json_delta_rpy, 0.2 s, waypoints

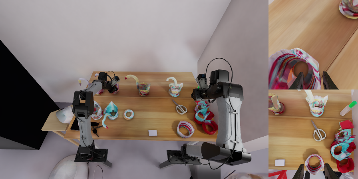R 283 -348 332, 51 2 -86, 4 -100 0, 36. L 531 204 89, 45 -46 -76, -77 -64 -6, 35. Camera -120 24 881, 63 1 -78, 2 -100 1

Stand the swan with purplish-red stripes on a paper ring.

{"right": {"position": {"x": 0.1, "y": 0.1, "z": 0.0}, "rotation": {"roll": 0.0, "pitch": -0.1, "yaw": 0.1}, "grip": 0.40}, "left": {"position": {"x": -2.3, "y": -3.6, "z": -3.0}, "rotation": {"roll": 0.5, "pitch": 0.6, "yaw": 0.6}}}
